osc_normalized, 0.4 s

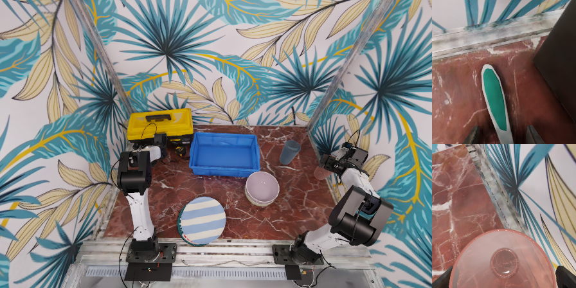R 374 -535 134, 64 -29 -71, -42 -91 0, 94. L 463 439 17, 29 66 -70, 94 -32 9, 42. Camera -105 49 886, 62 -1 -79, 1 -100 1

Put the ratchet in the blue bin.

[0.002, 0.000, 0.001, 0.000, 0.000, 0.000, -0.16, 0.000, -0.001, -0.001, -0.001, 0.005, 0.003, 1.00]
